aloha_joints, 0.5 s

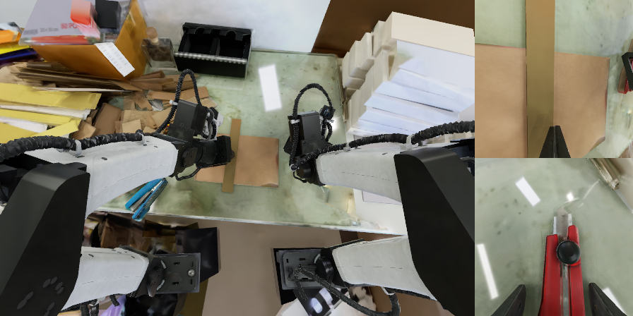R joints 11 94 28 11 27 33, 330 -210 14, 59 -34 -73, -50 -87 0, 62. L joints -20 93 38 -4 27 -27, 289 16 31, 27 -57 -77, -9 -81 57, 0. Camera 52 8 569, 39 -2 -92, -3 -100 0
[-0.342, 1.631, 0.655, -0.076, 0.469, -0.464, 0.00, 0.197, 1.637, 0.489, 0.188, 0.466, 0.578, 0.66]

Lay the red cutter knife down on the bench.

[-0.342, 1.631, 0.655, -0.076, 0.469, -0.464, 0.00, 0.188, 1.672, 0.511, 0.205, 0.468, 0.564, 0.57]
